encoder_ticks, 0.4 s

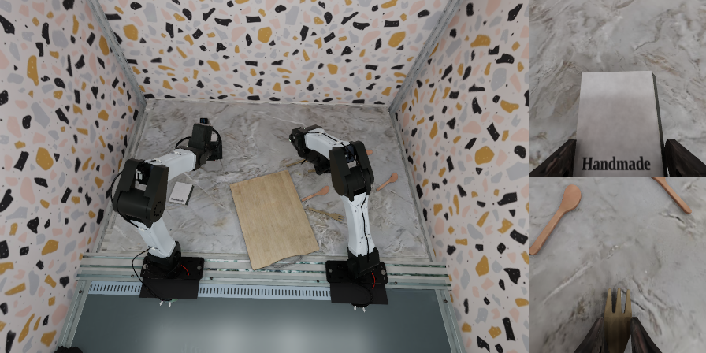R joints 23 132 97 -71 42 108, 395 -260 31, 8 -70 -71, -98 -17 5, 25. L joints -14 100 57 -5 -11 -12, 439 226 81, 68 2 -73, 3 -100 0, 71. Camera -190 14 960, 50 -1 -87, 2 -100 2
2310,3552,3157,1243,2529,3273,25,1894,3189,2691,1995,1927,1917,71

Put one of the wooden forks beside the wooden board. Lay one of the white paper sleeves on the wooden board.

2318,3549,3127,1275,2520,3297,10,1862,3114,2611,2015,2203,2203,62
